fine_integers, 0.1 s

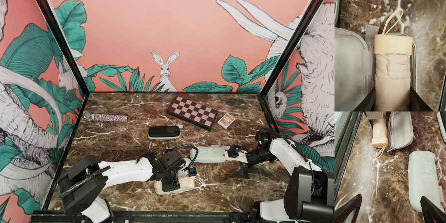R 204 -214 113, 0 71 -71, 100 3 3, 92. L 149 17 45, 6 -37 -93, -99 -14 -1, 45. Camera -133 55 895, 63 0 -78, 1 -100 0
20358,-21375,11337,-17261,-18027,-7436,9162,14867,1698,4499,21624,-18879,4276,4472

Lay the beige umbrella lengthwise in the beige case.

20355,-21354,11350,-17262,-18029,-7433,9283,14605,2264,3022,21879,-18894,3832,5972
